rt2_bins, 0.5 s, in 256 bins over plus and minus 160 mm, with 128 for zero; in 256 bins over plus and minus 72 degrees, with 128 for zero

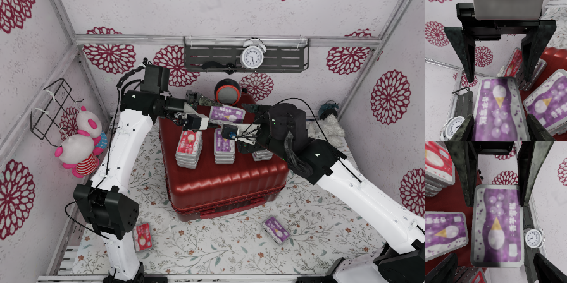R 358 -16 388, 80 50 -33, 47 -19 86, 87. L 373 58 400, 6 -96 -26, -47 20 -86, 59. Camera -121 77 879, 64 -2 -77, -1 -100 1

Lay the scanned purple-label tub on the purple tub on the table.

0 131 133 125 127 129 129 17 127 129 129 128 127 128 121
